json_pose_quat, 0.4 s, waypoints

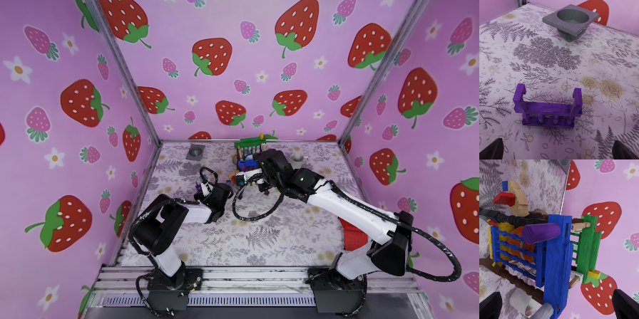R 330 -12 292, 76 32 -57, 54 18 82, 93. L 367 216 71, 80 37 -47, 44 -89 6, 91. Camera -124 55 882, 64 0 -77, 0 -100 -1
{"right": {"position": [0.330, -0.012, 0.292], "rotation": [0.247, 0.503, 0.729, 0.394], "gripper": 0.093}, "left": {"position": [0.367, 0.216, 0.071], "rotation": [0.092, -0.831, -0.210, -0.506], "gripper": 0.091}}

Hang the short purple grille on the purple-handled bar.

{"right": {"rotation": [0.247, 0.504, 0.728, 0.394], "gripper": 0.094}, "left": {"position": [0.361, 0.225, 0.051], "rotation": [0.111, -0.838, -0.193, -0.498]}}
